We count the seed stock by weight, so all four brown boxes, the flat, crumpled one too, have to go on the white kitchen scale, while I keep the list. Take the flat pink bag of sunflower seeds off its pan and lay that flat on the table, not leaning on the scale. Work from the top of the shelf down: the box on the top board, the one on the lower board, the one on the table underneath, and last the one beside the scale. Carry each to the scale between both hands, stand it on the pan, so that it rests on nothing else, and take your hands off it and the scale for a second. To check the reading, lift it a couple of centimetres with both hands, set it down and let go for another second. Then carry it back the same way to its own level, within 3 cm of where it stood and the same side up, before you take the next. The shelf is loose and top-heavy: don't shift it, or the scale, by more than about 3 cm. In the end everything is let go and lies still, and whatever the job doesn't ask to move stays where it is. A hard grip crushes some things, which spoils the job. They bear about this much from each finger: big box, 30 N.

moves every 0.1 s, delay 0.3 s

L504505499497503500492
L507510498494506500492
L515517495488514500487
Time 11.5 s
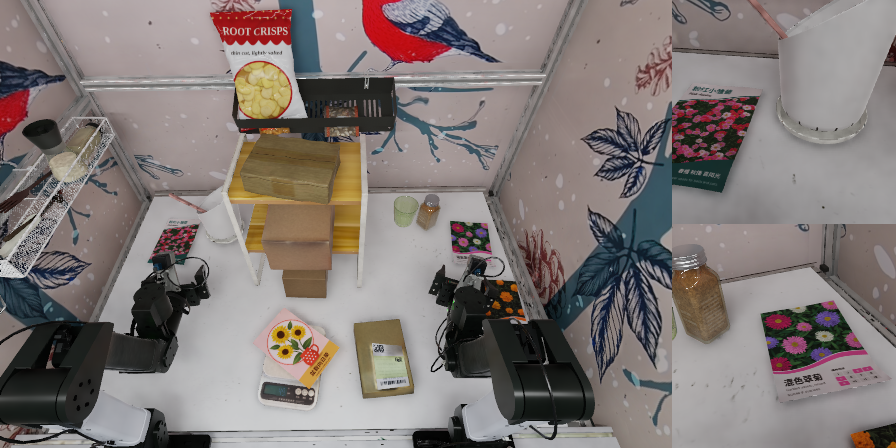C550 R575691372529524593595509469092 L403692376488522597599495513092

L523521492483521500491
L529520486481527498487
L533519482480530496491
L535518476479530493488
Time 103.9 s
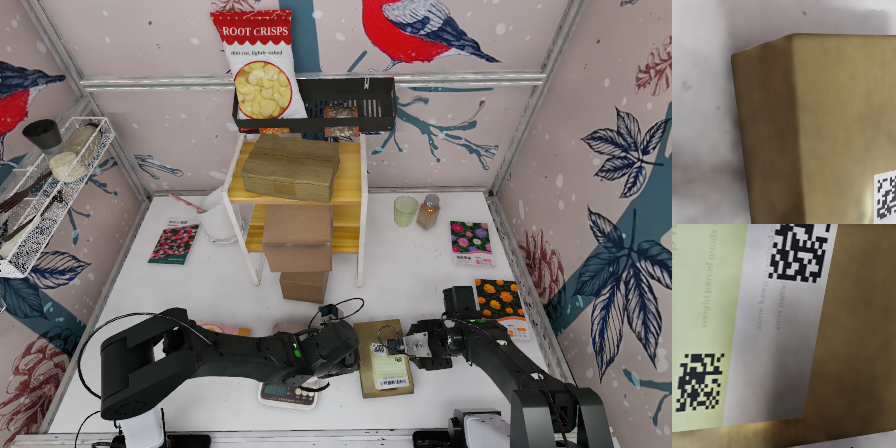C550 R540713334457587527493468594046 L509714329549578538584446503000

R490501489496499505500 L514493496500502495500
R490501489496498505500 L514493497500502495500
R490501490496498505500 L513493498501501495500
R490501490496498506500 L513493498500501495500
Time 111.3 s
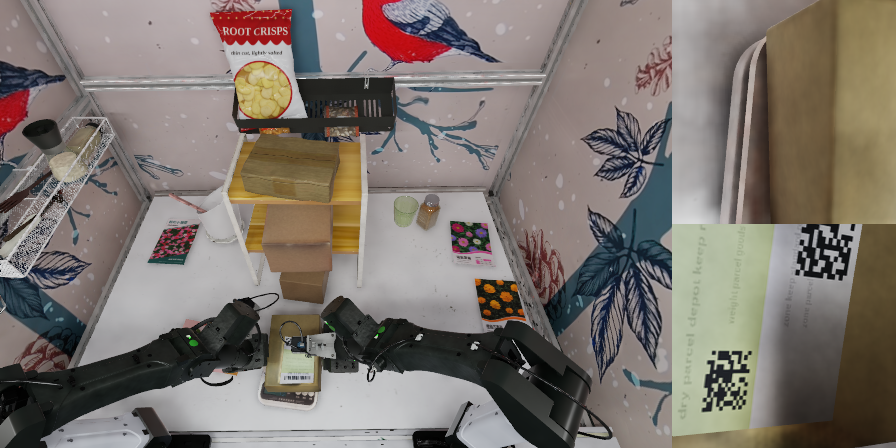C550 R491706331452583528502469595046 L459709329537586535591459503000

R492466499501497507500 L511466502502504491500
R490464501503497509500 L513466506505503490500
R492476501502497507500 L509480506504502492500
R495487500502497505500 L506491505503502495500
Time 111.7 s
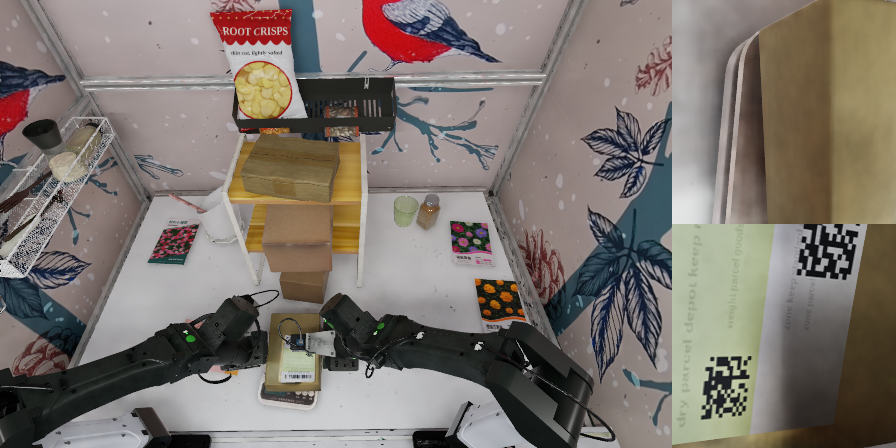C550 R491704331454584527503471596046 L459704328537587533591459503000

R494490500501497505500 L506494504502502495500
R494490500501497505500 L506494504502502495500
R494489500501497505500 L506494504502502495500
R494490499501497505500 L506494504502502495500
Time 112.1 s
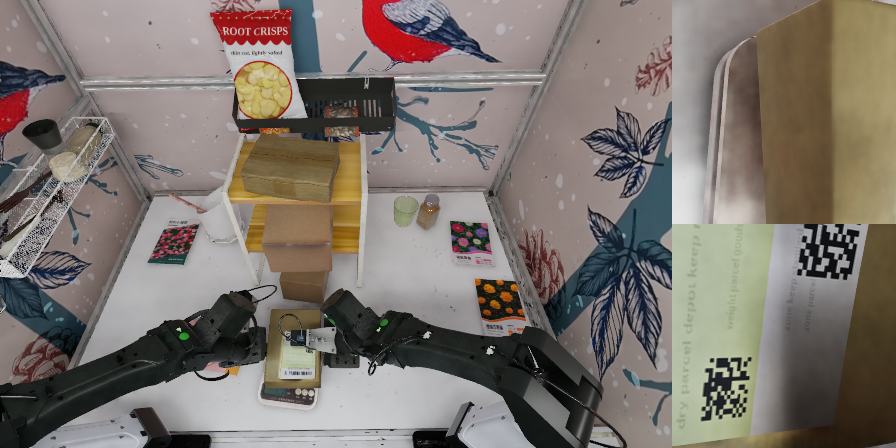C550 R491701331453584528503470595046 L460701329539585535591458503000

R494490500502497505500 L506494504502502495500
R494490500501497505500 L506494504502501495500
R494490499501497505500 L505495504503501496500
R494490498501497505500 L505496502502501497500
R493491497501497505500 L504497501501501498500
R493493497501497504500 L504499500
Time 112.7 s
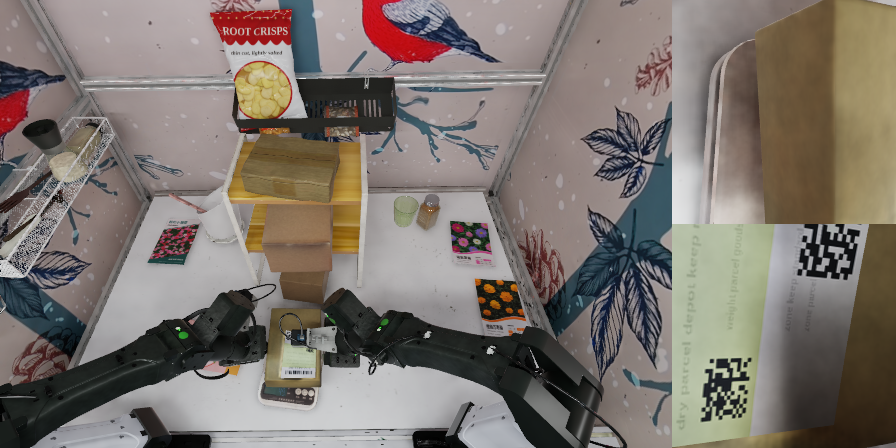C550 R491700332453584528504470595046 L460700329540585535590456502000

R492494497500497504500 L504499500
R492494497500497504500 L503499500
R492494497500497504500 L503499500
R492493497500497504500 L503499500
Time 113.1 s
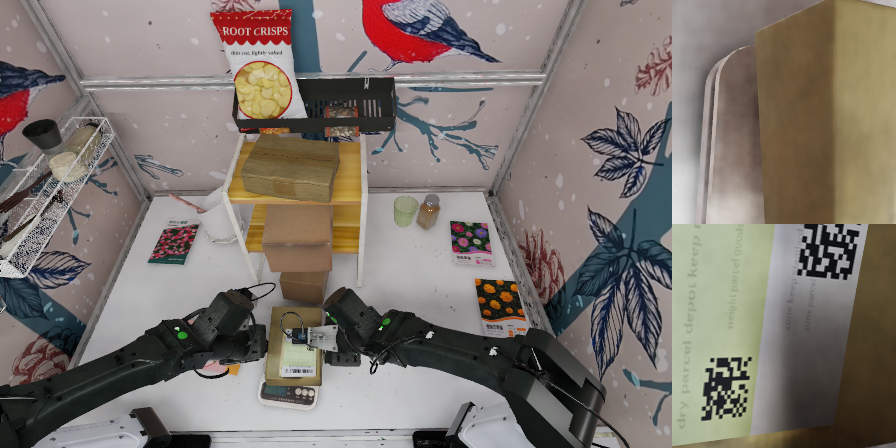C550 R492700332453583529504470595046 L460700330541584535590455502000

R492494497500497504500 L504499500
R492494497500497504500 L503499500
R492494497500497504500 L503499500
R492494497500497504500 L503499500
R492493497500497504500 L503499500
R490495499501497505500 L505500502502502497500
R487496501502497506500 L506502505503502496500
R485502504503497507500 L507508508503503496500
R482507506503497508500 L507513509503503495500
R483514505502497507500 L506517508502503496500
R484516504502497506500 L507518506501504496500
R494518500500498501500 L499519501499502500500
R505521496498499497500 L491520497497500504500
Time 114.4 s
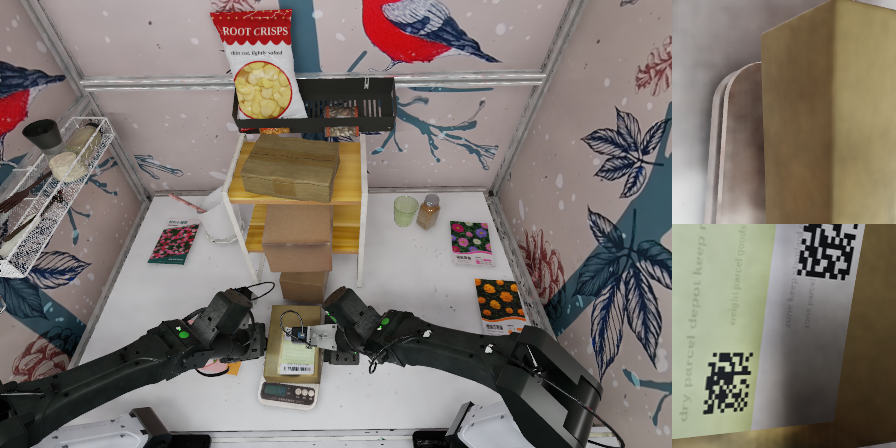C550 R491701334452583530505469595046 L459702332541583537589455501000

R516521493497500494500 L482518492496499506500
R527524490496500490500 L473520489494499509500
R528517490496499493500 L473515488495500507500
R528509492497498497500 L472511486495502505500
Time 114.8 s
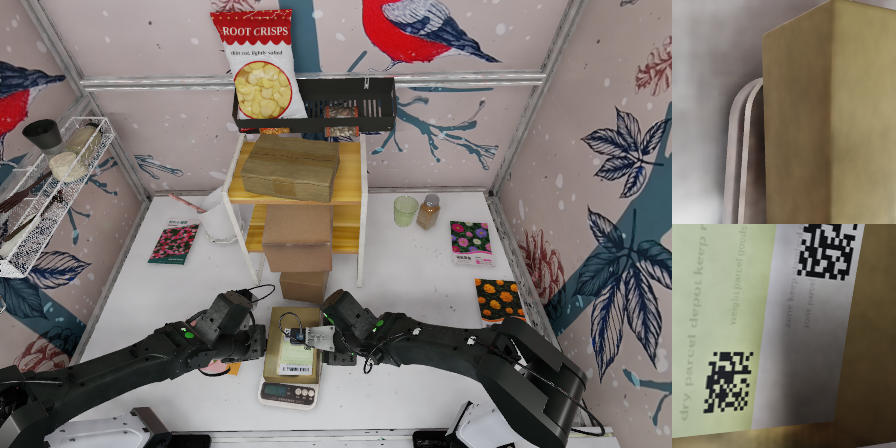C550 R490705335452583530505469595046 L458707333541583537590456500000

R526505494499499498500 L471511487495500505500
R526506496499501497500 L470516488494498507500
R527516495498502492500 L470526484491497511500
R528524494496503489500 L470533481489496513500
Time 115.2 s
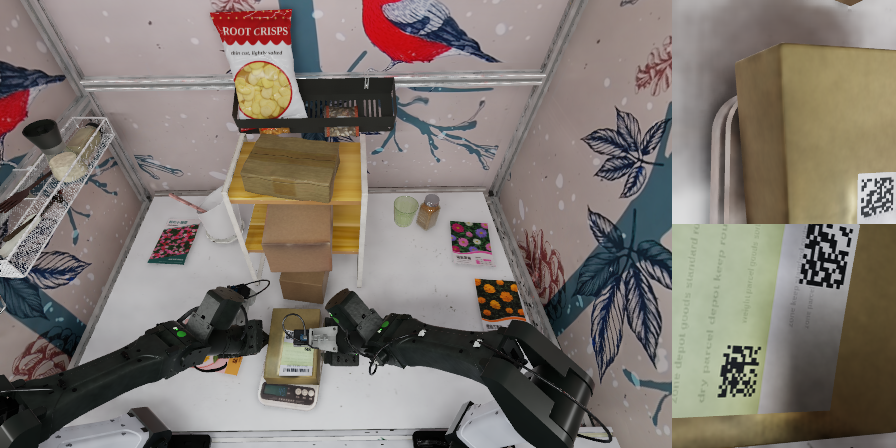C550 R490703334447580528503469595046 L459702336549578539586449495000

R530529493495504487500 L470535479488496515500
R531531493495505486500 L469536479488495515500
R532532494495506486500 L468536480488494516500
R532532493495506486500 L468537480488494516500
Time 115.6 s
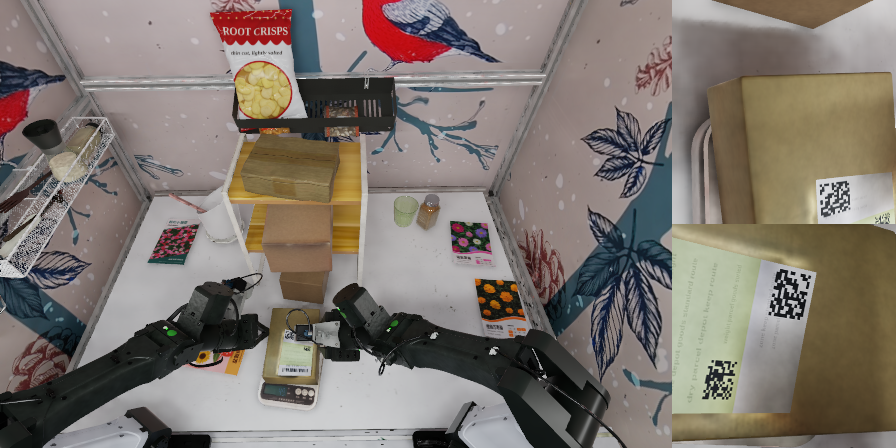C550 R489698335440574529502466594046 L459698337555573541582444491000

R529528494495506486500 L470534481489494516500
R522519496496504489500 L475527484490495514500
R515512498497503492500 L480520487492496511500
R511509498498502494500 L485514490493497508500
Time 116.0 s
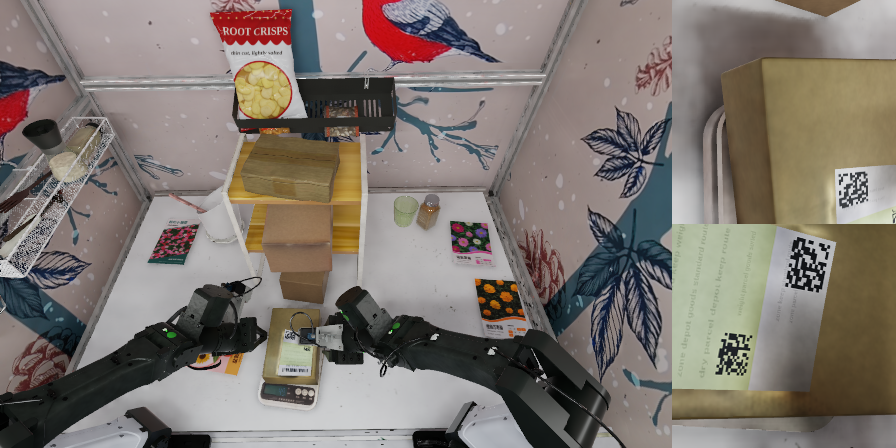C550 R492702334443577528503468595046 L457701335553576539584446493000

R506506497498501496500 L490511491494499506500
R503504497 L494508492495500503500
R500502498 L497505495497500502500
L499502497
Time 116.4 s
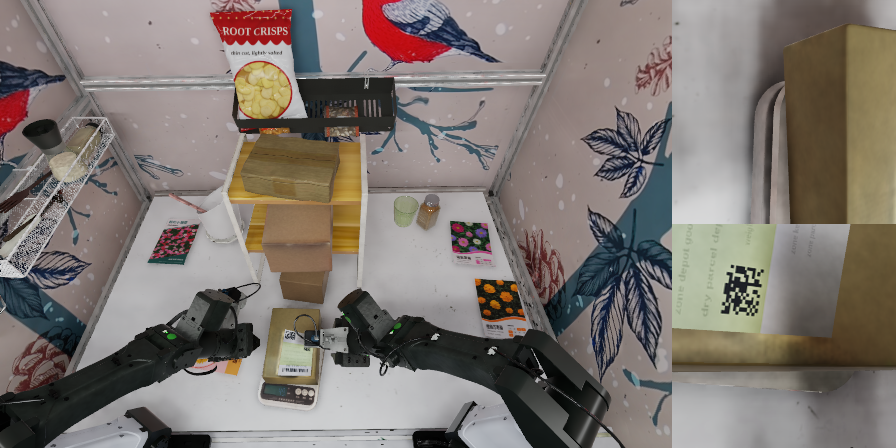C550 R496705334450582528503469595046 L453705333545581537588453498000

R498500499
R498500499
hold
L502499500
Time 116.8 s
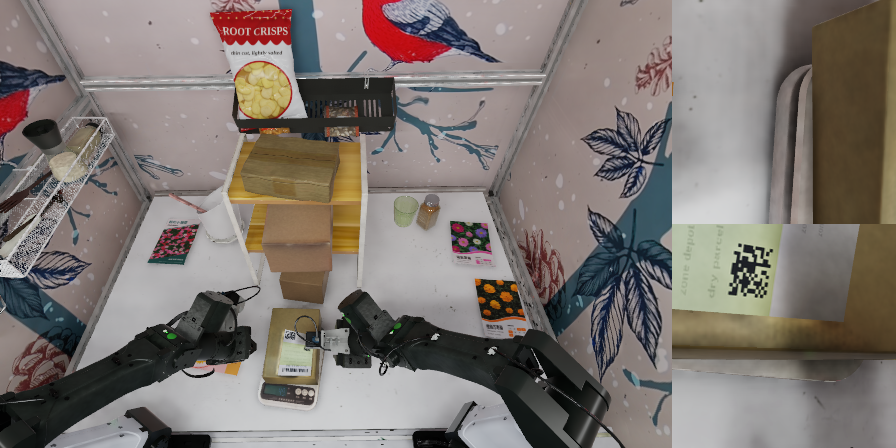C550 R497706333451583528503470595046 L451707332542584535589455500000

L502499500
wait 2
R496499503500501501500 L503499504501501499500
R493499505501502501500 L506498507
R486498507501503502500 L512497509
R478494509502503503500 L518493512502500497500
R474490510503502504500 L522489512504500496500
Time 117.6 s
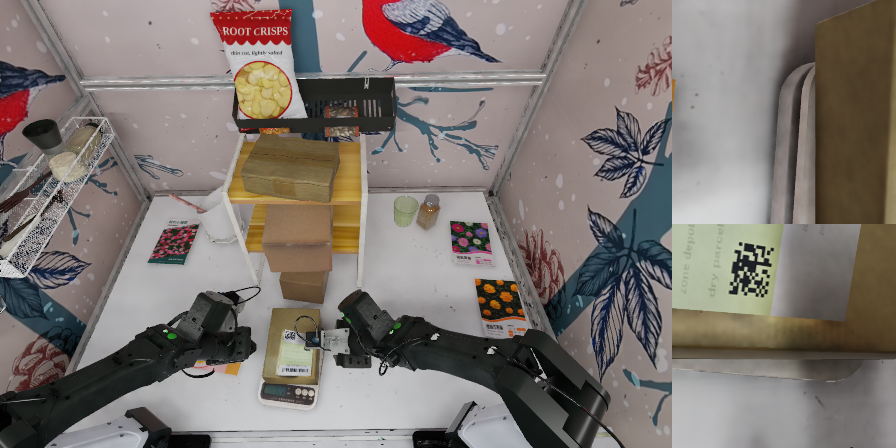C550 R497706333452583528503470595046 L451707332542584534590456500000

R473487511503502505500 L524487512505500495500
R475487509503501504500 L524488508504501496500
R476489507503501504500 L524489506503501497500
R482490507503501503500 L518489507503500497500
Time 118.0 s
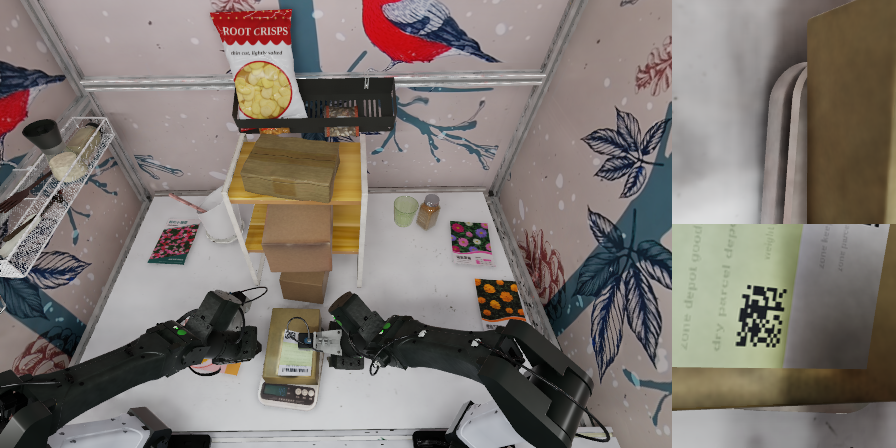C550 R493708333452584526503471596046 L454709332542585532590456500000

R487491506502501503500 L513489508503499497500
R487489506502500504500 L512488508504500496500
R487488506502500505500 L512487508504501496500
R487488506502500505500 L512487507504501495500
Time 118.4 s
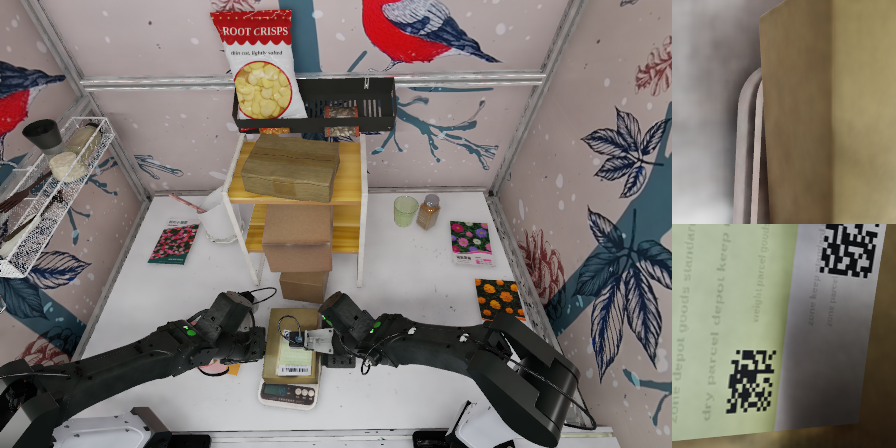C550 R489708334452584527503471596046 L458709332541585532590457500000

R487488506503500505500 L512487507504501495500
R488488505503500505500 L512487507503502495500
R488488505503499505500 L512488506503502495500
R488488504502499505500 L512489505503502495500
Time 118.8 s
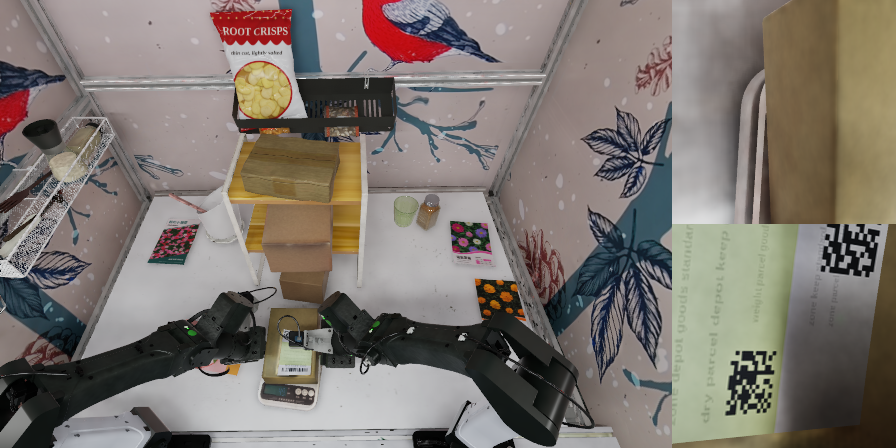C550 R489708334453584527504471596046 L458709332540586533591458500000

R488489503502498505500 L512490504502502495500
R487484501501497506500 L514485501501503494500
R485479499501496508500 L516480499500504492500
R491471498501494509500 L526470501501504489500
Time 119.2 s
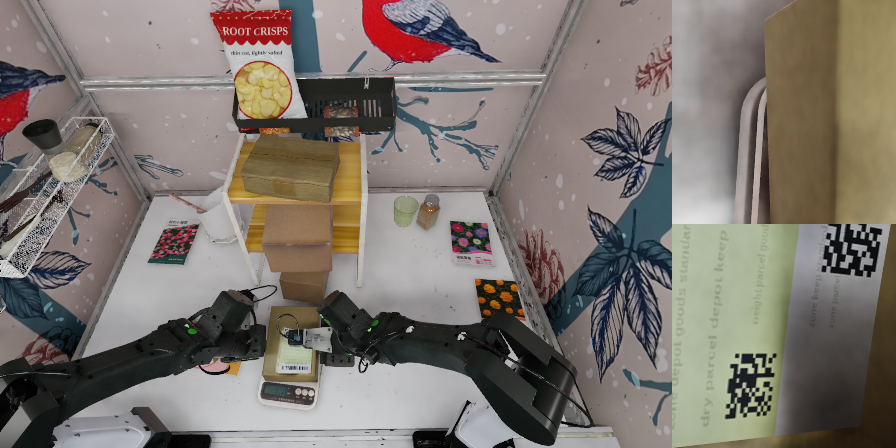C550 R489708335454584528505470595046 L458709333539586534591458501000

R496463496502491510500 L536461503503504486500
R510462495502489510500 L547459505504502484500
R519465494502488510500 L551463506505501484500
R525474489500486509500 L557470504504499485500
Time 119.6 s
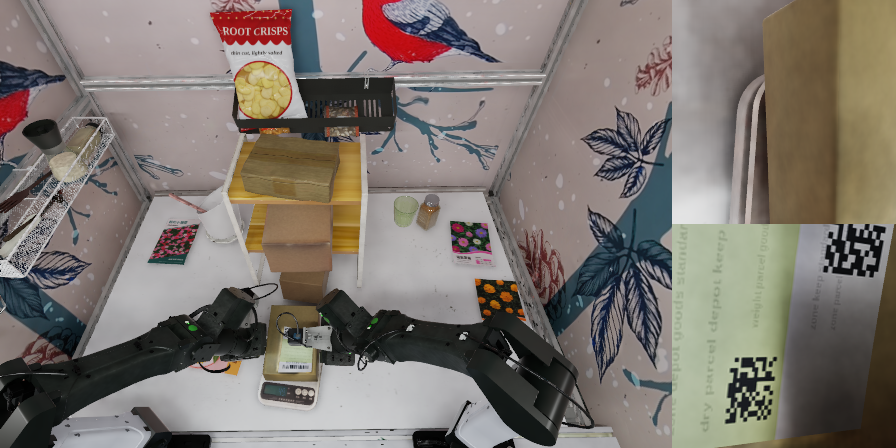C550 R490706335455585528505471596046 L459706333539586533591458501000

R529483483499485508500 L561477502503497486500
R541492475497482506500 L573482498502495485500
R551497470497479505500 L583483496503494484500
R554505471498480505500 L589489494503494483500
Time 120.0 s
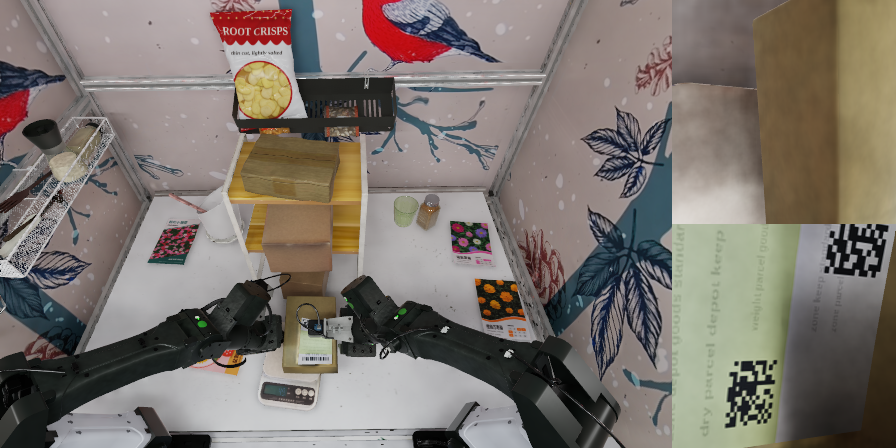C550 R502698337455585529503469595046 L471698334544582536588452500000

R551513472499481505500 L588495493504495483500
R541524472498484505500 L578503495504496485500
R534531472497487505500 L570506497505497486500
R523536472496489506500 L558507502506497486500
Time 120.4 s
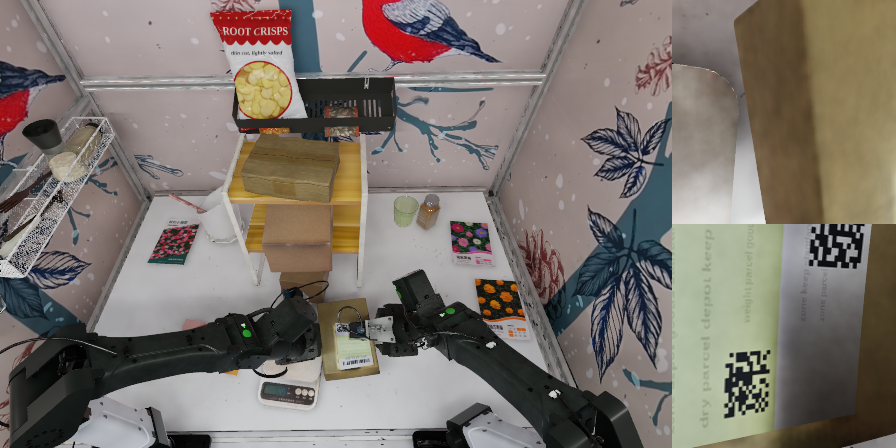C550 R523697336456585529497466594046 L492700329547581535586449503000

R517539474496491506500 L550507507507497486500
R507539471492494506500 L535505511507497489500
R502539467487497506500 L523504514507497492500
R503534463484498503500 L502506514507496499500
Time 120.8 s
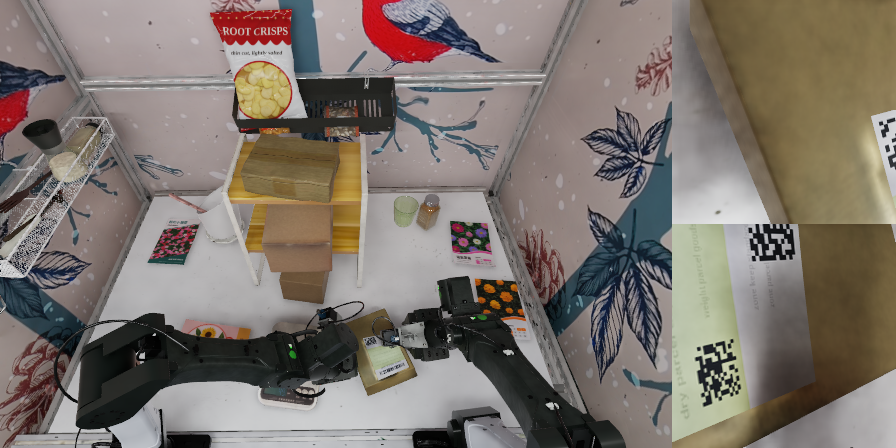C550 R538703338457584534493459591046 L509710323549581532585447503000

R507531460482500500500 L487510514506495505500
R511525455482497501500 L478506512505495504500
R515520453482494502500 L471503511505496503500
R518518456481497503500 L463504509505496505500
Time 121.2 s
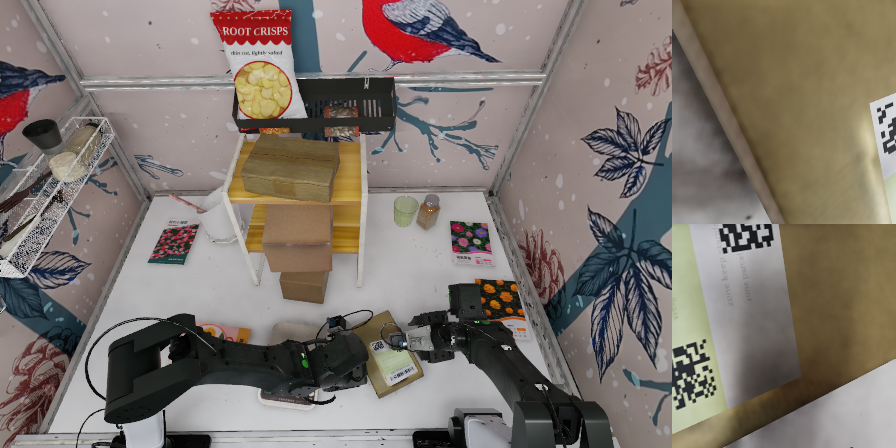C550 R542709340458583537492456589046 L513715321551580532584445503000

R517516460481499502500 L456506508504495508500
R510507461480502503500 L455507507502495512500
R505501458477505505500 L452509506501495516500
R502490453472509507500 L449501505500495518514
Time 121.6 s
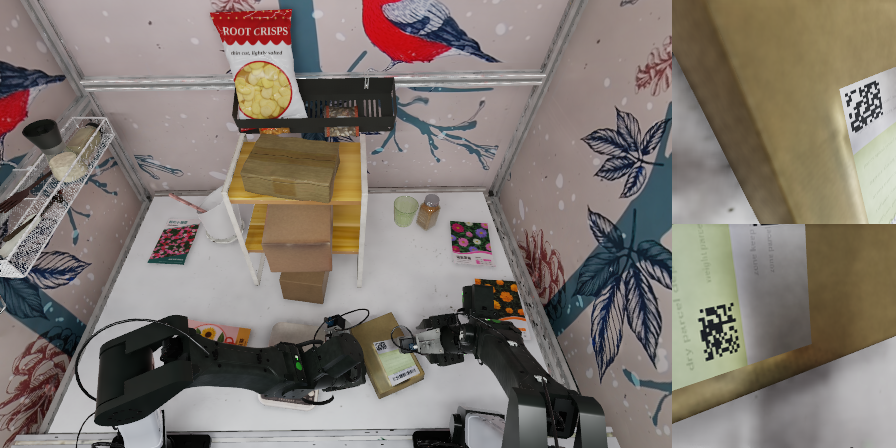C550 R547710338457583535491457590046 L513712321557575533580440501000

R503480450470511509500 L445495503499495520506
R504477455473512508524 L450489504500495518540
R504479459476511507524 L458486507501495515540
R500489459478509507534 L463493508502495514540
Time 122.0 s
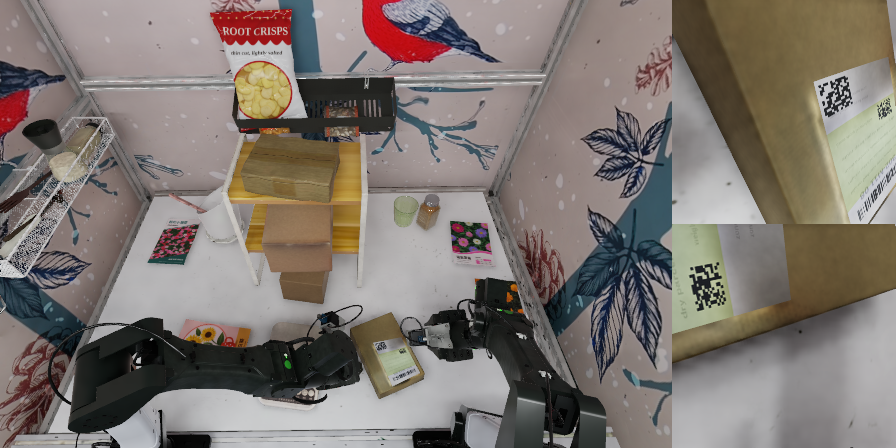C550 R551705339457584533496462592046 L510706320557575533579439501006

R499496460479507506522 L464502508502495514540
R498495458478508507512 L461505507501495516538
R497491458478509508500 L459502506501495516520
R498491463481508507500 L464499508502495514500
